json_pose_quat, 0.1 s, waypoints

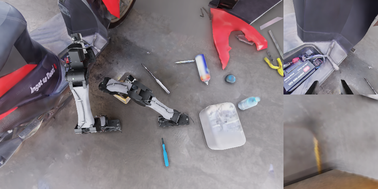R 228 35 22, 18 -63 -76, -76 -58 29, 10. L 336 236 426, 82 1 -57, 9 -99 12, 32. Camera -164 -5 1298, 27 -2 -96, -8 -100 0
{"right": {"position": [0.228, 0.035, 0.022], "rotation": [0.268, 0.859, -0.375, 0.224], "gripper": 0.010}, "left": {"position": [0.336, 0.236, 0.426], "rotation": [0.029, 0.882, 0.069, 0.465], "gripper": 0.032}}

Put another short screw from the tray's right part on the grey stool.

{"right": {"position": [0.229, 0.056, 0.069], "rotation": [0.202, 0.867, -0.400, 0.218], "gripper": 0.007}, "left": {"rotation": [0.030, 0.884, 0.066, 0.463], "gripper": 0.033}}
